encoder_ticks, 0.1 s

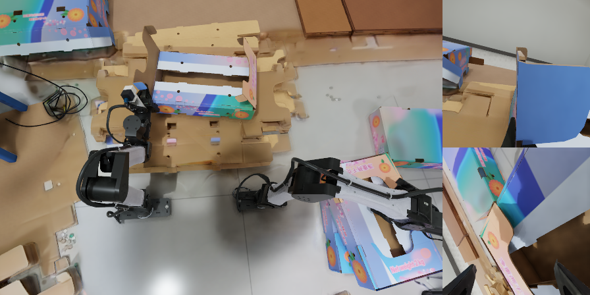R joints -112 98 92 -67 -37 24, -46 -609 228, 46 -45 -76, -59 49 -65, 84. L joints -8 86 23 72 -2 -14, 404 182 239, 98 -10 16, -13 -96 25, 3. Camera -151 -29 1017, 36 -6 -93, -8 -100 3
769,3159,3093,1286,1632,2326,84,1960,3025,2307,2864,2026,1883,3

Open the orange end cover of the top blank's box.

795,3176,3123,1224,1568,2154,85,1960,3025,2307,2864,2026,1883,0
